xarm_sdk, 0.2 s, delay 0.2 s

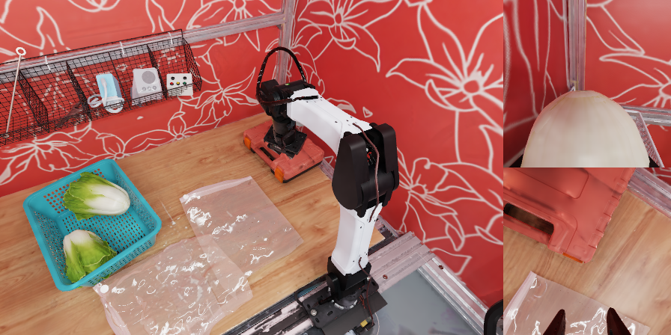R 365 -359 171, 15 -26 -95, -86 -52 0, 35. L 561 542 473, 98 18 7, 18 -98 2, 71. Camera -88 2 742, 59 -32 -75, -47 -88 1
right.set_servo_cartesian([364.9, -358.9, 171.0, 179.8, -17.3, -58.8])
right.set_gripper_position(318)
left.set_servo_cartesian([560.7, 541.7, 473.5, 17.7, -85.8, 172.8])
left.set_gripper_position(641)

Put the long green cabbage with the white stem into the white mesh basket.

right.set_servo_cartesian([364.7, -358.9, 170.8, 179.7, -17.3, -58.8])
right.set_gripper_position(324)
left.set_servo_cartesian([547.7, 530.0, 465.6, 170.4, -86.6, 19.3])
left.set_gripper_position(607)
